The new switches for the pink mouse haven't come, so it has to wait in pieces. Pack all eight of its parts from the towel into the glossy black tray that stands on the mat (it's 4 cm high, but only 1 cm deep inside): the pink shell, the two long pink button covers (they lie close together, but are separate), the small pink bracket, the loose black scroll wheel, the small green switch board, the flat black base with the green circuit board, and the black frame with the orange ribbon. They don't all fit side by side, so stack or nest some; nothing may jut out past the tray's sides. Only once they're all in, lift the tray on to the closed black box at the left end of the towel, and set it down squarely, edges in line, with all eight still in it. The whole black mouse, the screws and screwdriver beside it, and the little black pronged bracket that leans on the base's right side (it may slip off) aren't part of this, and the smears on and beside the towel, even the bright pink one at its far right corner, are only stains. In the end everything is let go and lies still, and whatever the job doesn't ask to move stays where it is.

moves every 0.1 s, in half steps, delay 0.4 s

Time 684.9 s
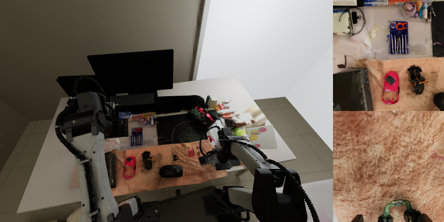C552 R562701314489599499486500599053 L444630326494589545599501510094

R503504506
R503502506
hold
hold
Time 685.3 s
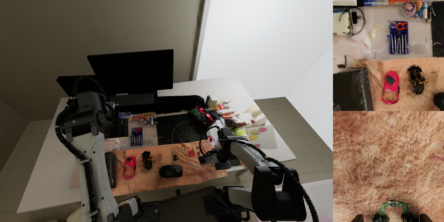C552 R562702315489599499487500599053 L444630326494589545599501510094

hold
R502500500500500500479
R502500500500500500479
R500502500500498500487
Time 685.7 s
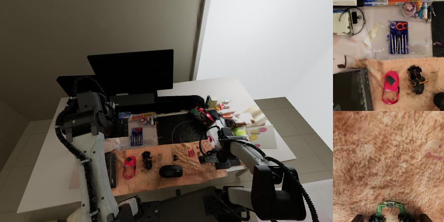C552 R562702315489599499487499599053 L444630326494589545599501510094

R500502500500498500492
R500502500500498500492
R500502500500498500492
R500482500
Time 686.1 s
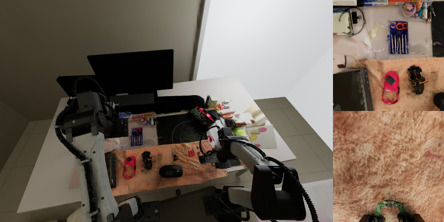C552 R562702315489599499488499599041 L444630326494589545599501510094

R500462500
R501436508500504500490
R500412516500510500490
R503386543502526500490
R504374555498542500490
R506400575496552500490
R507438587490556501490
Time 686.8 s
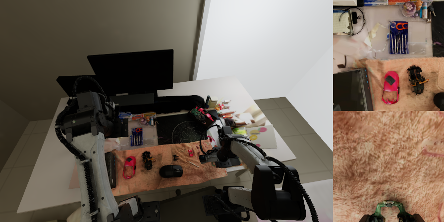C552 R563697317489599500489499599040 L444630326494589545599501510094

R508476591486556502490
R511486604490558501490
R510484614496558502490
R509480620498558500490
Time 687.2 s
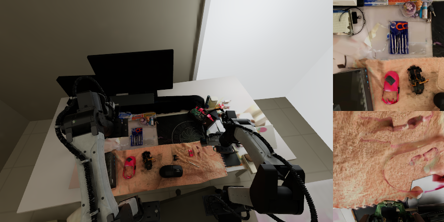C552 R563682333489599506509495599040 L444630326494589545599501510094

R509480620500558500490
R509482618498556500490
R510496610496556500490
R513506604494556499490
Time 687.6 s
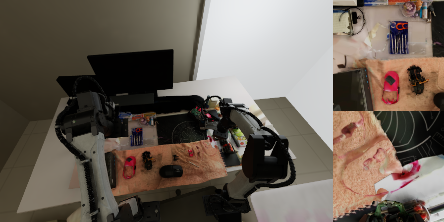C552 R565683352490599505536499593040 L444630326494589545599501510094

R512520576494548499490
R511528551494542497490
R508514521494528497490
R504496515498518496490
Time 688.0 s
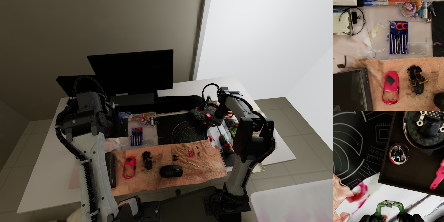C552 R566685374490599509559498581040 L444630326494589545599501510094

R505484513502510496490
R503480510504506496490
R503482508
R503482508
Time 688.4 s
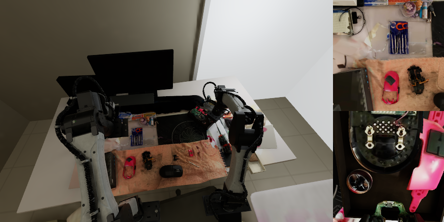C552 R567691379491599506571502571040 L444630326494589545599501510094

R501482508
R500488502
R498494496
R499498492
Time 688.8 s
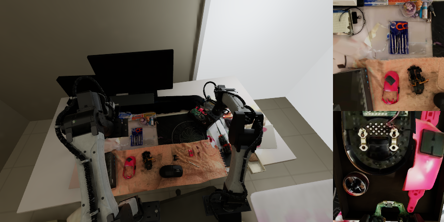C552 R567690380492599507573500569040 L444630326494589545599501510094

R499498494
hold
hold
hold
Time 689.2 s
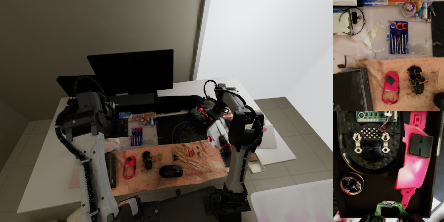C552 R567689381493599508573499568040 L444630326494589545599501510094

hold
R498508498
R498516498500498502490
R498524496
R498532496
R496530500
R497526506
R497518510
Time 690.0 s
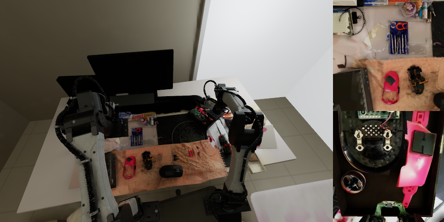C552 R567689380493600507573500568040 L444630326494589545599501510094

R497516510
R497514508
R497514506
R497514506
